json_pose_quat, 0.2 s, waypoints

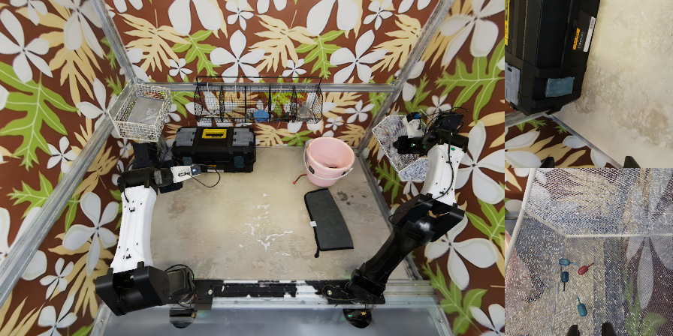R 473 -516 300, 71 -2 -71, 2 -100 4, 12. L 337 334 277, 64 -12 -76, -76 -21 -61, 44. Camera -116 65 882, 63 0 -78, 0 -100 0
{"right": {"position": [0.473, -0.516, 0.300], "rotation": [0.017, 0.924, 0.017, 0.382], "gripper": 0.012}, "left": {"position": [0.337, 0.334, 0.277], "rotation": [0.170, -0.717, 0.604, -0.302], "gripper": 0.044}}

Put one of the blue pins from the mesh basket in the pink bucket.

{"right": {"position": [0.474, -0.515, 0.299], "rotation": [0.011, 0.924, 0.020, 0.383], "gripper": 0.011}, "left": {"rotation": [0.169, -0.715, 0.606, -0.306]}}
